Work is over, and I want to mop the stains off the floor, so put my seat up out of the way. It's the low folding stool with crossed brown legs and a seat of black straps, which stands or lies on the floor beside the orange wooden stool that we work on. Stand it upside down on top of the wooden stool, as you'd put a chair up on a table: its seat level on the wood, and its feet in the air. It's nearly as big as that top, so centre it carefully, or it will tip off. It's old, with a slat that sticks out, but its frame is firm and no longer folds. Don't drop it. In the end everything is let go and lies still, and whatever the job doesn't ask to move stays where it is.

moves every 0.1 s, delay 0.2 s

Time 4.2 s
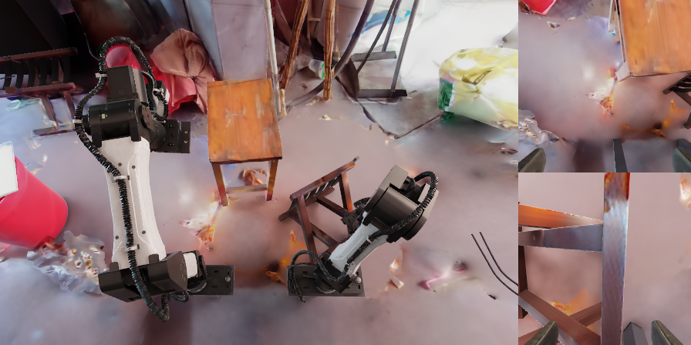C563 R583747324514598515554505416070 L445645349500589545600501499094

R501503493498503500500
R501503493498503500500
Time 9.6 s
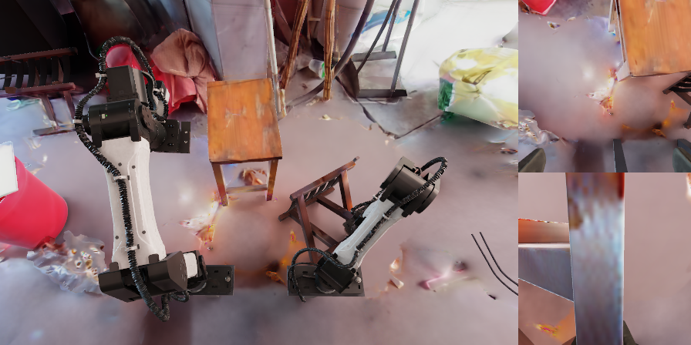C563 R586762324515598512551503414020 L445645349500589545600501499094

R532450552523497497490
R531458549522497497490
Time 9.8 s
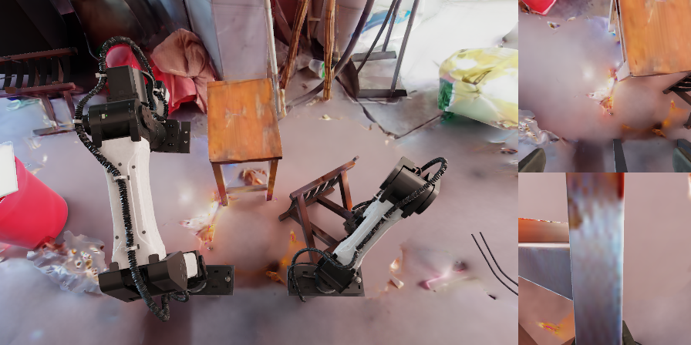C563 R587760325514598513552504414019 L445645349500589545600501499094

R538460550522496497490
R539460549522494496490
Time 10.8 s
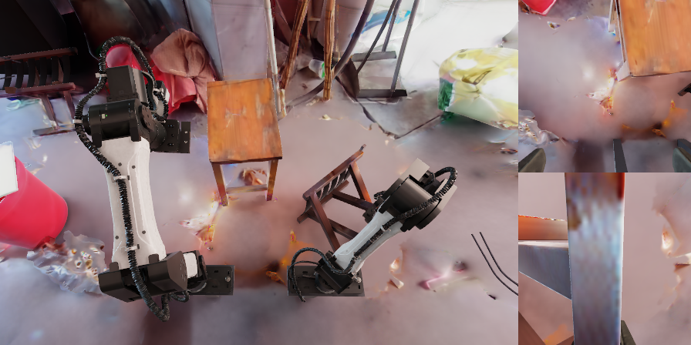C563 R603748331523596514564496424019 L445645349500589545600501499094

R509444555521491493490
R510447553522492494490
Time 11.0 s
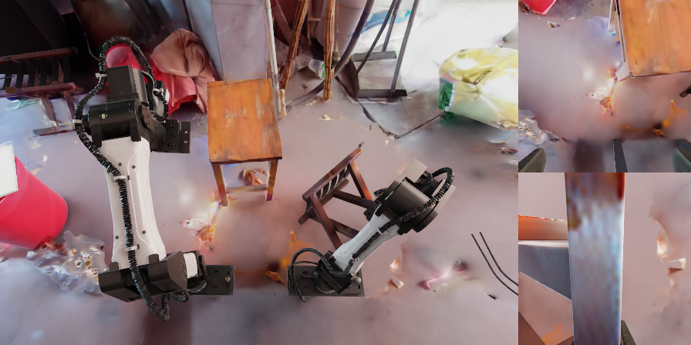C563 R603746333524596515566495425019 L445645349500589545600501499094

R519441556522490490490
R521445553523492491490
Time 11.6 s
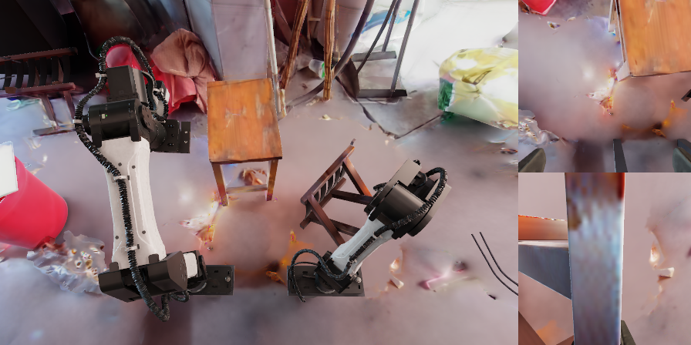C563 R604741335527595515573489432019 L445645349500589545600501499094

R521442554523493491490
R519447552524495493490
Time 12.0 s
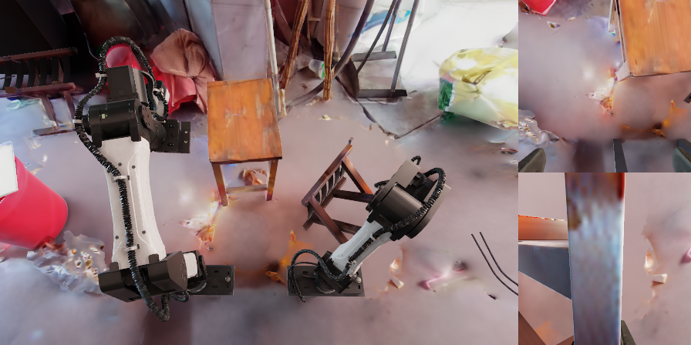C563 R605739337530594515576487436019 L445645349500589545600501499094

R519439554523492489490
R519442552523493490490
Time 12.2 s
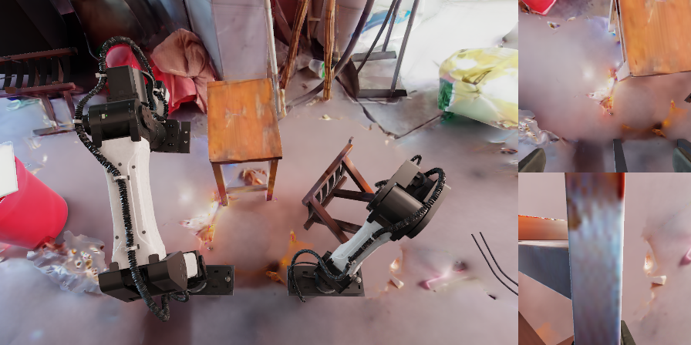C563 R605738337530594516577486437019 L445645349500589545600501499094

R521437552522490488490
R518444546520492490490
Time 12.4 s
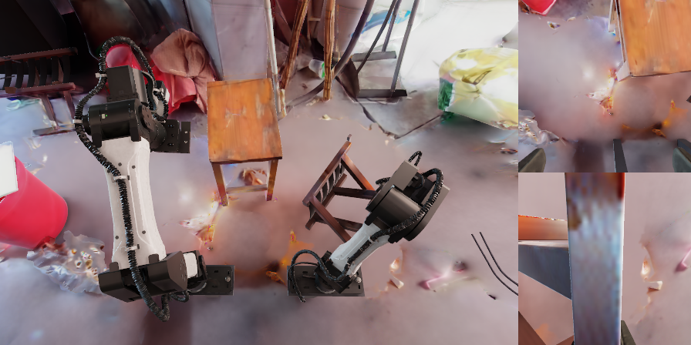C563 R607734340533593519579485440019 L445645349500589545600501499094

R516435546518488486490
R514440543518490488490
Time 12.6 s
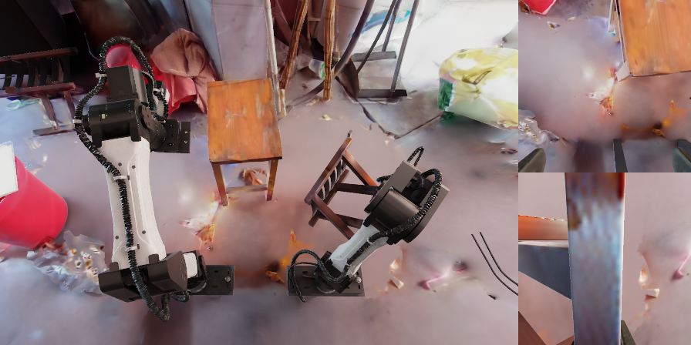C563 R608732342534592521580483443019 L445645349500589545600501499094

R514431545517487484490
R515437543518491486490
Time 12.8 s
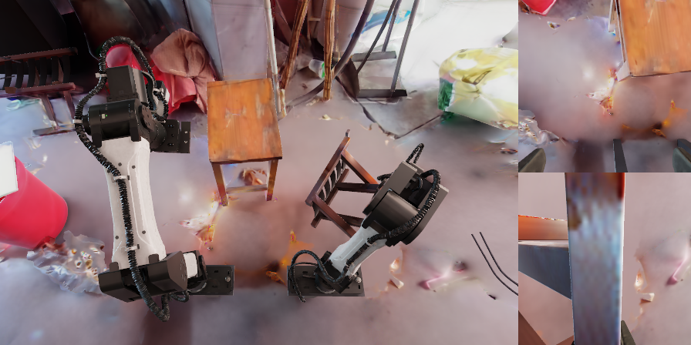C563 R608729343536591522582480447019 L445645349500589545600501499094

R515442540519493488490
R516438538518494485490
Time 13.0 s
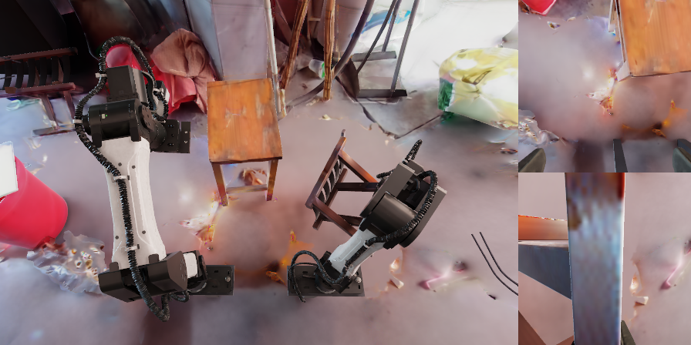C563 R608726344538590522584477452019 L445645349500589545600501499094

R516431537517492481490
R516433536517493482490
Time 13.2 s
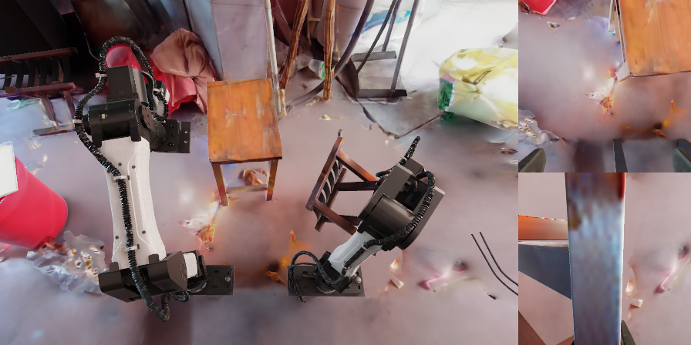C563 R608725345539589523585475454019 L445645349500589545600501499094

R516438535519495485490
R514444531518497485490
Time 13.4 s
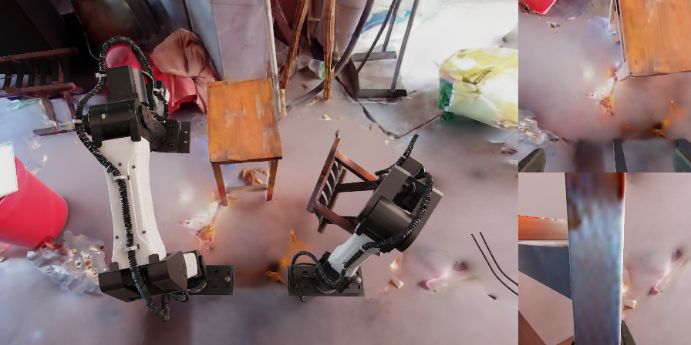C563 R608722345542588523586469459019 L445645349500589545600501499094

R513445527516498483490
R512447527516498484490
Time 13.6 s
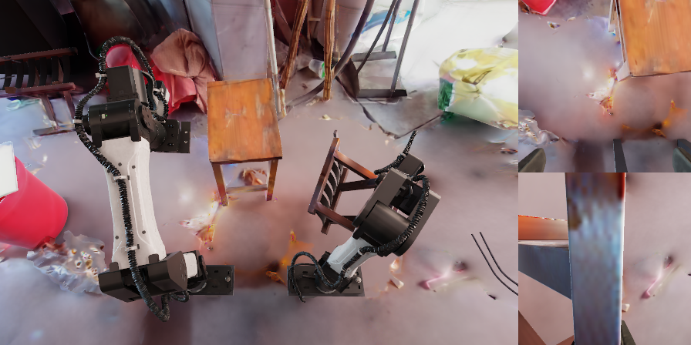C563 R609720346544587524586468460019 L445645349500589545600501499094

R512450526517499486490
R513454524518500489490
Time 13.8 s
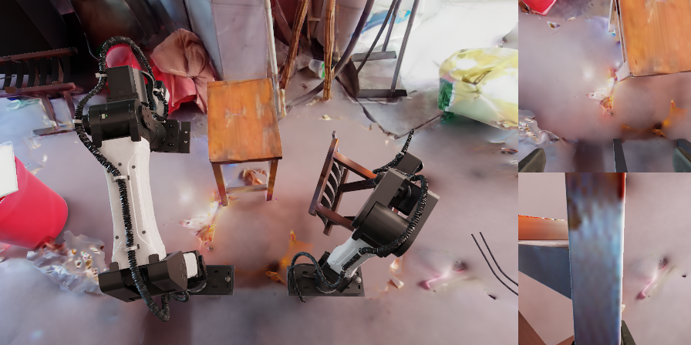C563 R608718347547585524585463463019 L445645349500589545600501499094

R513457524518500490490
R512458524518500491490
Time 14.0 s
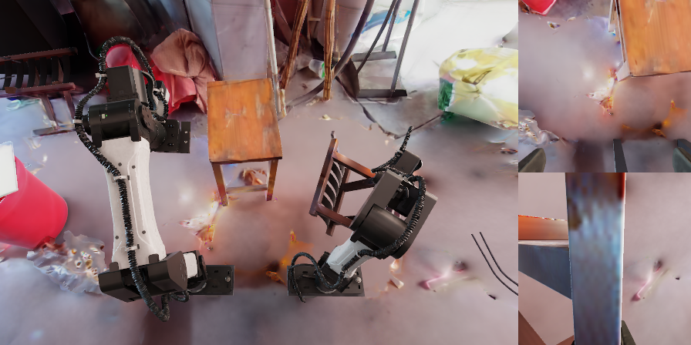C563 R609717347548584524585462463019 L445645349500589545600501499094

R512457524519501491490
R512459524518501491490
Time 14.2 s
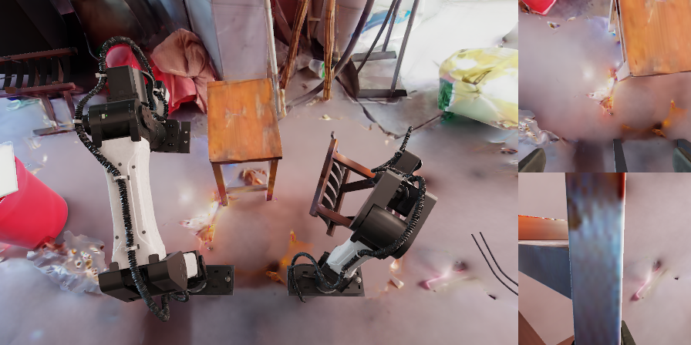C563 R609717347548584524585462464019 L445645349500589545600501499094

R511464523517501492490
R510472520514501494490
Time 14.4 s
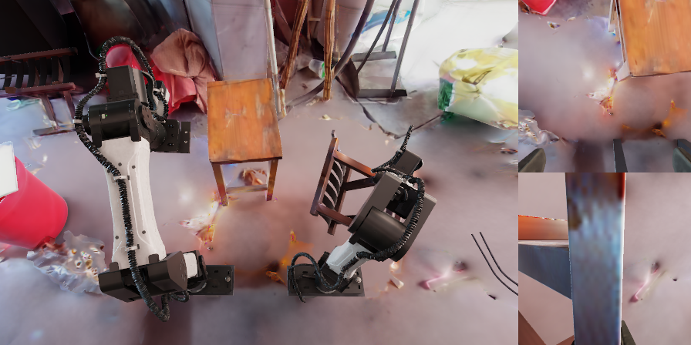C563 R609714348550582526584461462019 L445645349500589545600501499094

R508481518512501495490
R507487515509501497490
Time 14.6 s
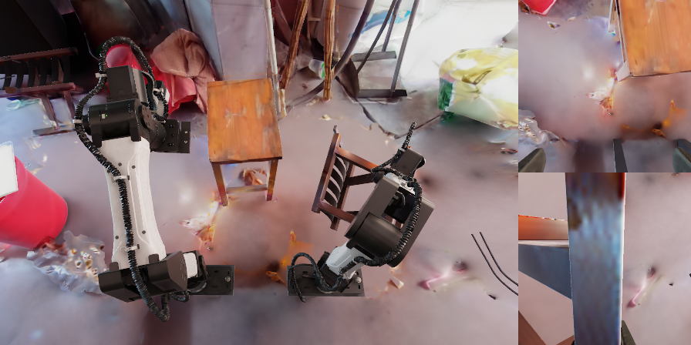C563 R610710349553580530583460461019 L445645349500589545600501499094

R506489512508500497490
R505491510506500498490
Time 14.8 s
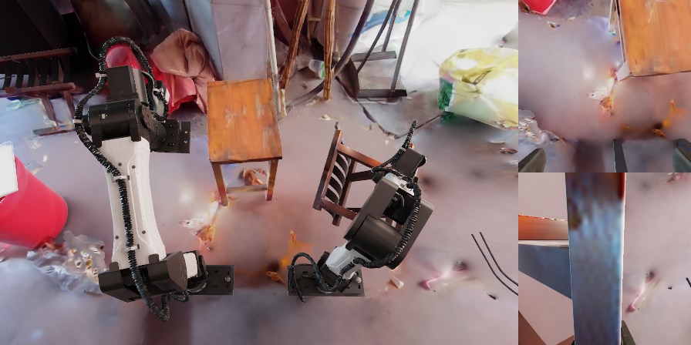C563 R610709350553578532582460459019 L445645349500589545600501499094

R505492508505500498490
R504494506504501499490
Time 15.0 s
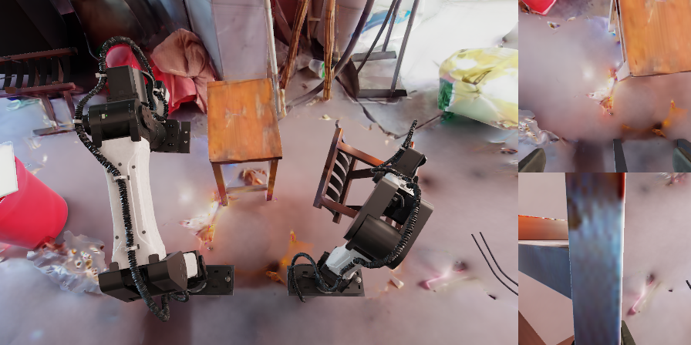C563 R611709351554577533582461459019 L445645349500589545600501499094

R503495504
R503496502
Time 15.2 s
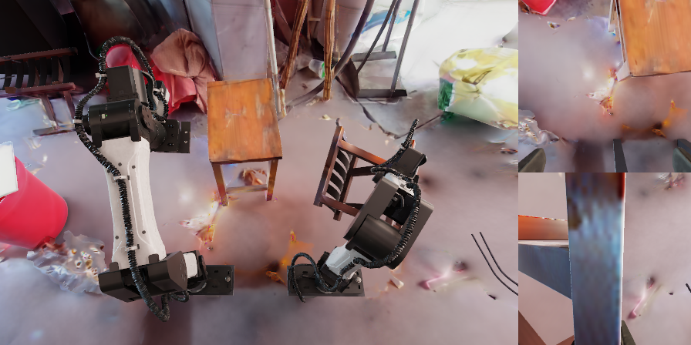C563 R611708352554577535582461458019 L445645349500589545600501499094

R502497501
R502497501
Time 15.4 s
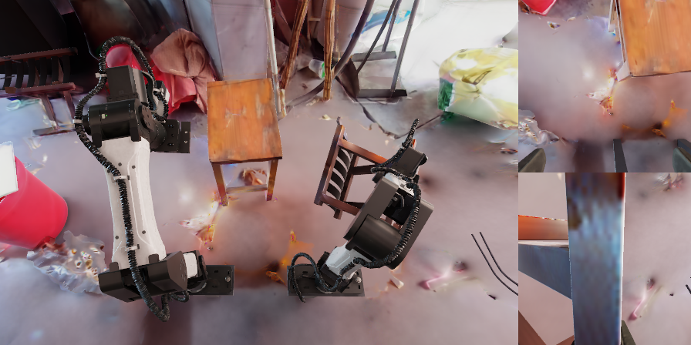C563 R611708352554576535582461457019 L445645349500589545600501499094

R502497502
R500488509502498497490 L499499499
R499479516503495494490 L499499499
R497467524504493491490 L499498498501499500500
R496456531505490488490 L498497497
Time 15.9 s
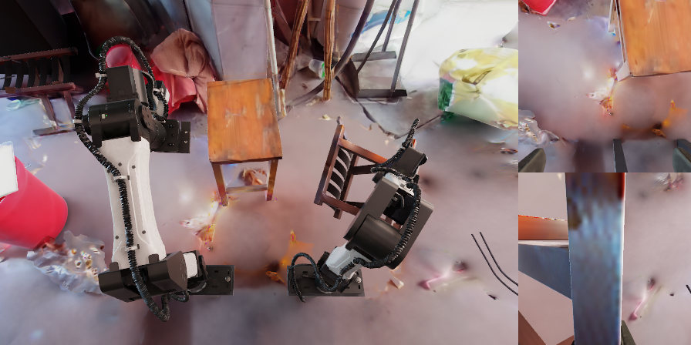C563 R611708353554576536582461458019 L445645349500589545600501499094

R499452531506491487490 L497497497
R500447530506491486490 L497496496501498500500
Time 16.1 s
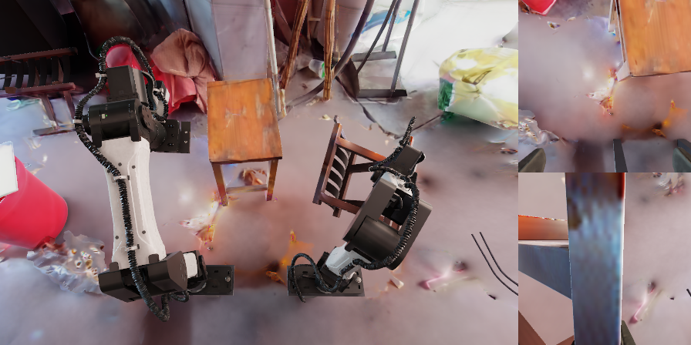C563 R609705356554574539583460461019 L445645349500589545600501499094

R500446528505492485490 L497496496
R498446527505492484490 L498495495502498501500
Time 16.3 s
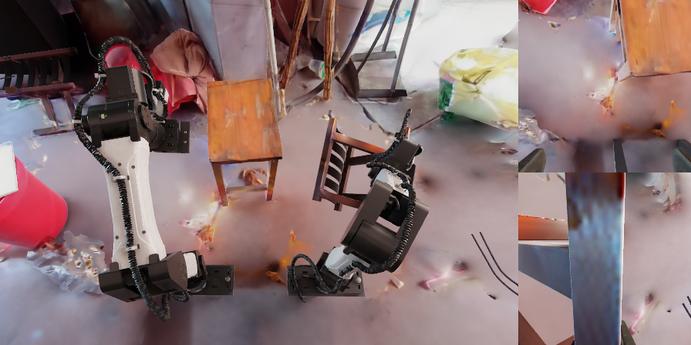C563 R608699361555570545583458464019 L445645349499589545600501500094

R500457520503494487490 L498495495
R500455519503495487490 L498494495
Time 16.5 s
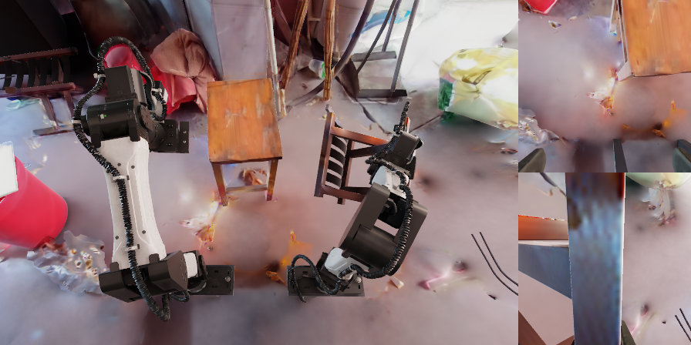C563 R606694365556566549583455467019 L444645349499589545600501500094

R499450520504495486490 L497494494503498501500
R497443523505494484490 L496493493503498501500
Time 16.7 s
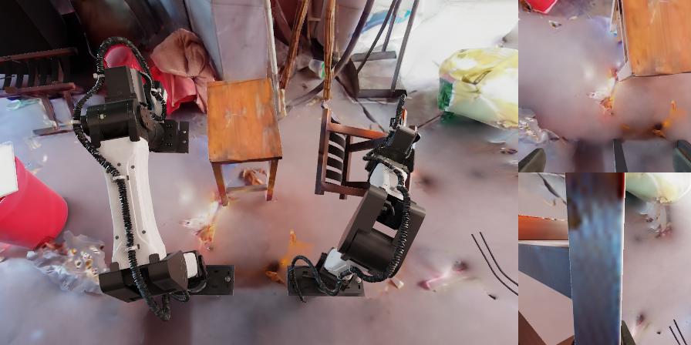C563 R605690368556564552583453470019 L444645349499589545600501500094

R499447520506496486490 L497493493503498501500
R499441521508496485490 L498494494503498501500
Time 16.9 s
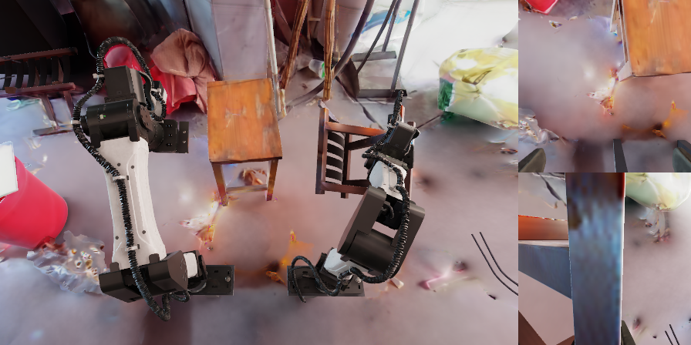C563 R603688370556563554582450474019 L444645348499589545600501501094

R498436522510496484490 L498494494503498501500
R496430523510495482490 L497494493503498501500
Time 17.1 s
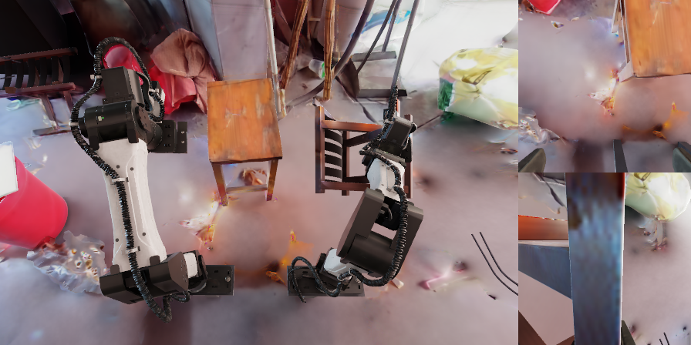C563 R601684373555561557582448476019 L443645348498589546600501501094

R500438518509497484490 L497494494502498501500
R499435518510497484490 L497495494
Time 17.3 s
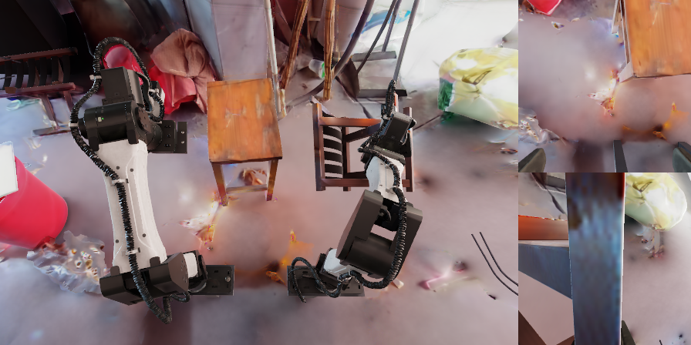C563 R599679375555558560581445479019 L443644348498589546600501502094

R497431518511497483490 L498495494502498501500
R494426520512496482490 L497494493502498501500
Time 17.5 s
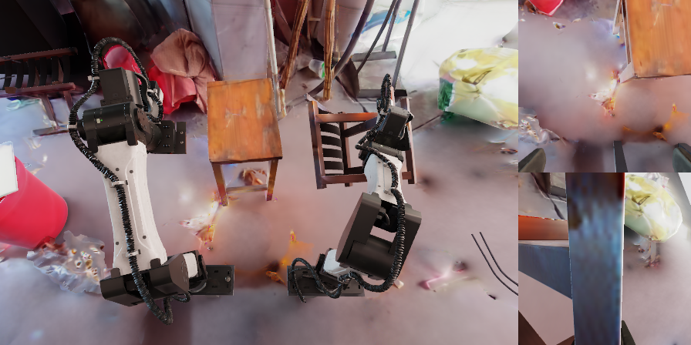C563 R597675378555555563580443481019 L443644348498588547600501502094

R497432516512498484490 L497494493502498501500
R495428516513498484490 L497494493503498501500
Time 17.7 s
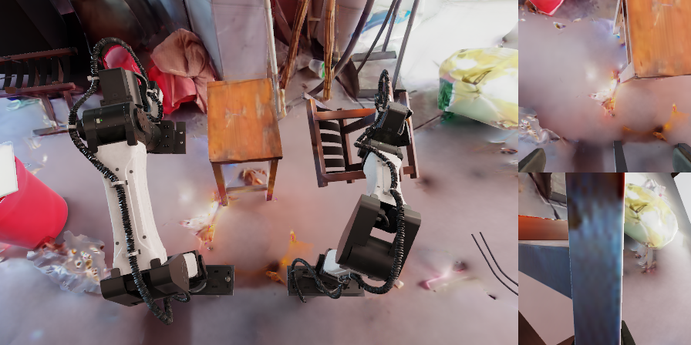C563 R595672380554553565578439485019 L443644348498588547600501503094

R494423516514498483490 L498493492503498501500
R491417517515498481490 L498493492503498501500
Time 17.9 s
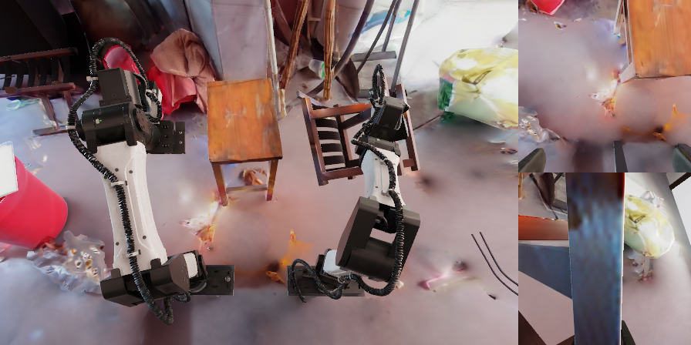C563 R593668382553550568577437487019 L442644347497588547600501503094

R496425513515500483490 L498494493502498501500
R502433508515502486490 L498496494
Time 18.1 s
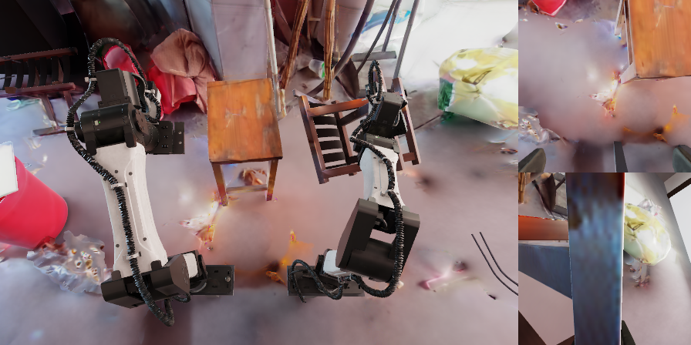C563 R590664385552548571575434490019 L442643347497588548600502504094

R501430508515502486490 L498495494
R495423511516500483490 L497495493502498501500
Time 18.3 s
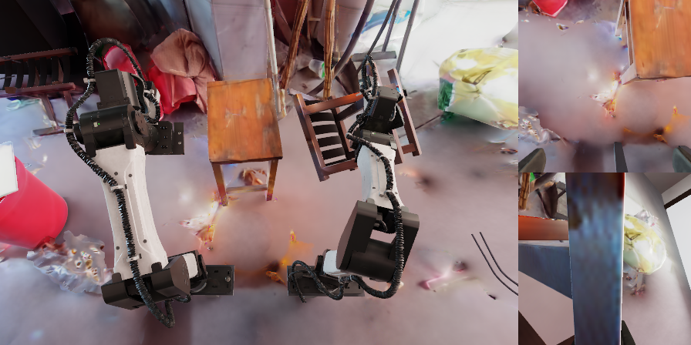C563 R587661387550546573573432492019 L442643347496588548600502504094

R497426510515501484490 L498495493
R491419512518500484490 L498494493502498501500
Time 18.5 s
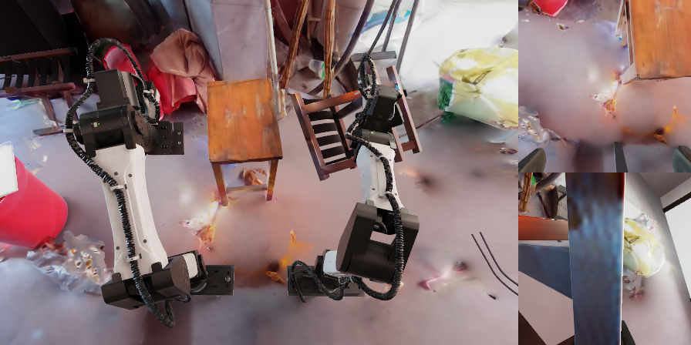C563 R586659387551545574571430493019 L442643347496588548600502505094

R497426509518502487490 L499495493
R503432505517504488490 L499495494
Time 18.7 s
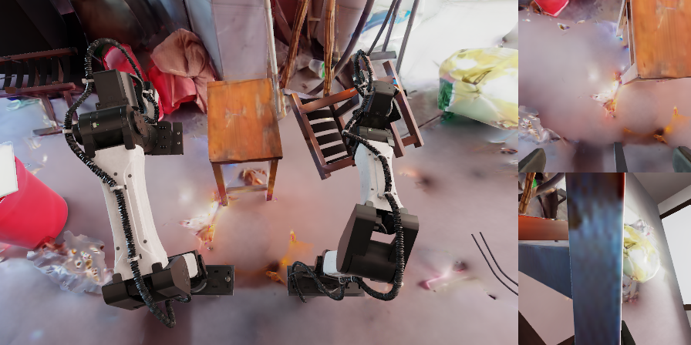C563 R583656389549542576569428495019 L441643346496588548600502505094

R499428506517503487490 L498494493502498501500
R492421508517501484490 L497494492503498501500
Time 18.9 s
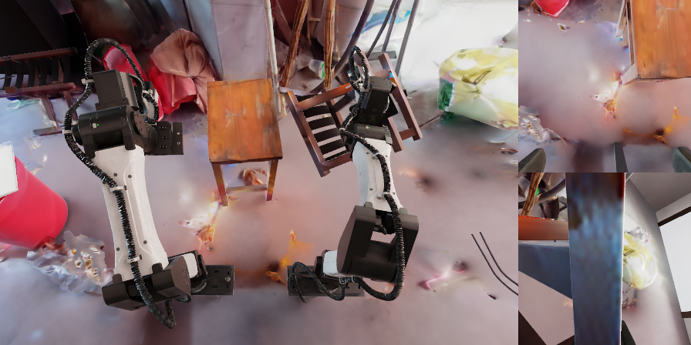C563 R581653391548540578568427496019 L441643346496588548600502505094

R494422507518502485490 L498494493502498501500
R499427506518503488490 L499496495
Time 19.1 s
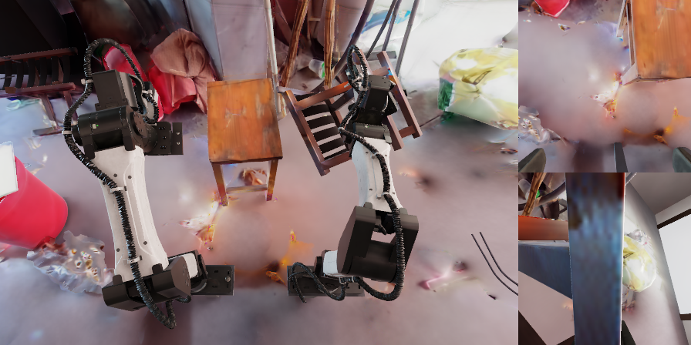C563 R579652391548540578566425498019 L441642346495587549600502506094

R496425507519502488490 L499498496
R501430505518503488490 L499498496
